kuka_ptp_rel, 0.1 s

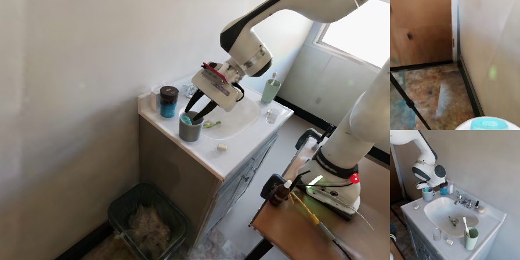R joints -1 3 18 -143 84 141 -87, 467 249 116, 16 74 -66, 98 -21 0, 46. Camera 117 742 579, 41 -63 -66, -75 -65 15

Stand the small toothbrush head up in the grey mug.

PTP_REL {A1 -0.50, A2 -1.97, A3 -0.51, A4 -0.83, A5 -1.58, A6 -1.27, A7 1.48}
GRIP(45.0)
